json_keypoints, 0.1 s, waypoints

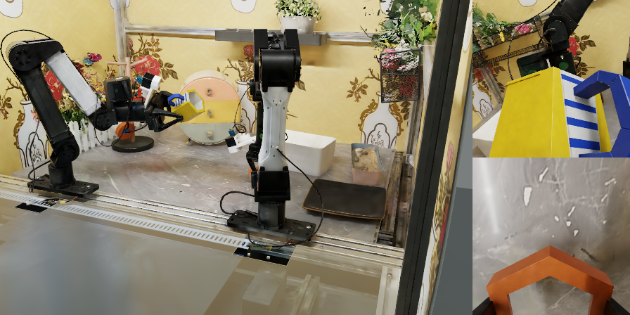R 211 -218 67, 2 6 -100, 100 -1 2, 79. L 182 17 226, 17 -98 7, -93 -19 -33, 68. Camera -887 -568 528, 87 34 -34, 37 -93 0
{"right": {"points": [207.9, -224.4, 186.6, 161.1, -217.1, 65.7, 260.2, -218.0, 67.9]}, "left": {"points": [161.3, 135.1, 216.8, 141.3, 9.0, 211.3, 222.5, 25.4, 240.0]}}

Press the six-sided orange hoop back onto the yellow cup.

{"right": {"points": [184.8, -202.5, 282.0, 150.6, -161.8, 165.7, 237.8, -152.0, 177.1]}, "left": {"points": [160.4, 135.0, 216.9, 146.7, 9.8, 213.0, 217.8, 24.8, 237.9]}}
